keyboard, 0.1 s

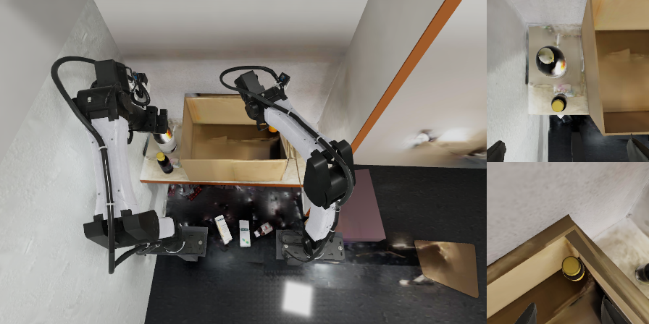R 93 696 570, 33 71 62, 82 11 -56, 48. L -271 595 433, 1 89 46, 100 1 -5, 92. Camera 1269, -1 89 46, 100 1 0

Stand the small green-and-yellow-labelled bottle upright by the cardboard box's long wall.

R> d23 r2 s9 i2 q3 z9
